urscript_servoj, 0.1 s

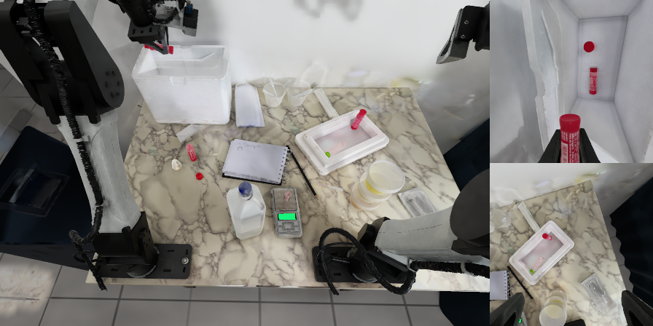R joints -29 78 99 -83 -6 -11, 258 -351 312, 46 -13 -88, -27 -96 0, 94. L joints 2 124 132 -83 8 93, 467 221 202, 26 -13 -96, -96 2 -27, 17. Camera -83 6 560, 52 2 -86, 2 -100 -1
servoj([-0.5051, 1.3559, 1.7293, -1.4572, -0.1086, -0.1981]) # right
rq_move(0) # right
servoj([0.0301, 2.1643, 2.3036, -1.4414, 0.1354, 1.6205]) # left
rq_move(208) # left

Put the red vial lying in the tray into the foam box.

servoj([0.0339, 2.1395, 2.2208, -1.3951, 0.1442, 1.6205]) # left
rq_move(245) # left
